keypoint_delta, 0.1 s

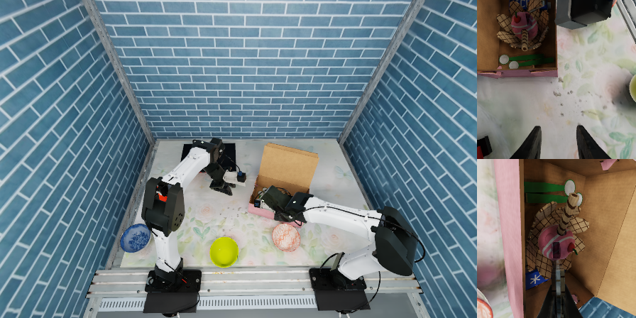R 190 777 398, 10 82 57, 12 -58 81, 9. L -22 730 442, 50 85 -17, -31 0 -95, 37. Camera 889, 1 77 64, 100 -1 0

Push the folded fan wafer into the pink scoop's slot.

R497505503500495507497504493 L500500500500500500500500500
